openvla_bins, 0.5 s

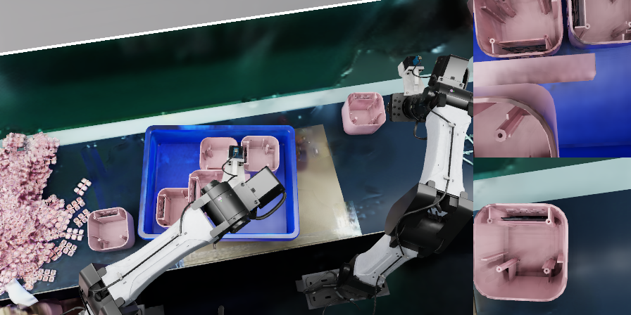R 398 -125 979, -9 -10 99, 100 -2 9, 25. L -10 86 879, -3 -6 100, 100 8 3, 5. Camera 1051, 0 -31 -95

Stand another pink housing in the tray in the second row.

128 128 128 128 128 128 70 139 134 134 125 127 125 0
